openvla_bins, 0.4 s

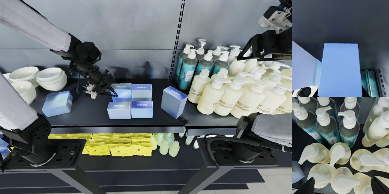R 353 -132 398, -12 12 98, 99 0 12, 76. L -135 -23 537, 65 56 52, -2 -67 74, 39. Camera 404, 1 -75 -66

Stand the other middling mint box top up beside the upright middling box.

128 128 128 128 128 128 209 128 129 128 127 128 128 108
